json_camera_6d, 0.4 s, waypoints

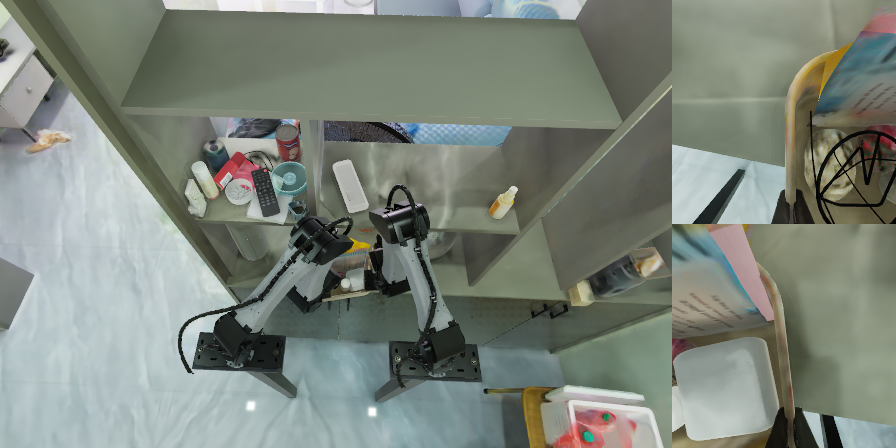R 125 180 1205, -14 8 99, 99 0 14, 5. L -72 198 1192, -3 -6 100, 98 -22 1, 3. Camera 1207, 0 -49 -87
{"right": {"position": [0.125, 0.180, 1.205], "rotation": [-0.009, -0.997, 0.081, 0.990, 0.003, 0.144], "gripper": 0.005}, "left": {"position": [-0.072, 0.198, 1.192], "rotation": [-0.215, -0.974, -0.068, 0.976, -0.216, 0.014], "gripper": 0.003}}

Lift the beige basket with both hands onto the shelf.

{"right": {"position": [0.126, 0.168, 1.185], "rotation": [-0.024, -0.996, 0.087, 0.992, -0.013, 0.128], "gripper": 0.000}, "left": {"position": [-0.070, 0.181, 1.171], "rotation": [-0.219, -0.971, -0.099, 0.975, -0.222, 0.014], "gripper": 0.000}}
